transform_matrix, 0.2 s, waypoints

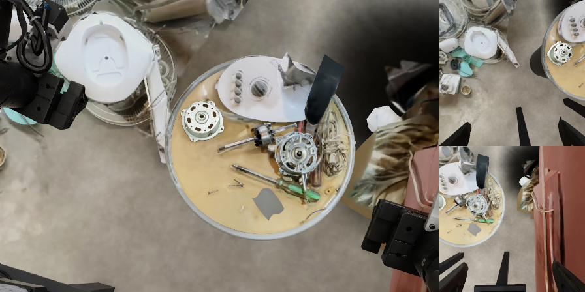R 277 -278 298, 46 -1 -89, -2 -100 0, 92. L 331 245 249, 35 -7 -93, -16 -99 1, 92. Camera 152 -61 887, 25 7 -97, 28 -96 0
right matrix: 0.886 -0.020 0.464 0.277 -0.018 -1.000 -0.009 -0.278 0.464 0.000 -0.886 0.298; gripper: 0.092
left matrix: 0.921 -0.164 0.352 0.331 -0.148 -0.986 -0.070 0.245 0.359 0.012 -0.933 0.249; gripper: 0.092

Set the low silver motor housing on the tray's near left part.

left matrix: 0.864 -0.436 0.254 0.391 -0.421 -0.900 -0.112 0.178 0.277 -0.011 -0.961 0.188
